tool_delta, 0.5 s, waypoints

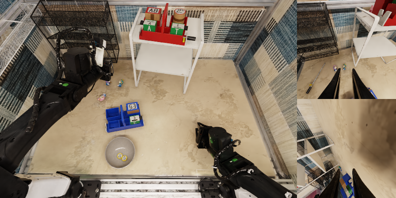R 229 683 255, -14 58 81, -13 80 -59, 30. L -173 454 450, 24 41 88, 96 4 -28, 24. Camera 744, -1 86 52, 100 1 0

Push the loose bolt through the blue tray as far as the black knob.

R500500500 L340360516478456515505
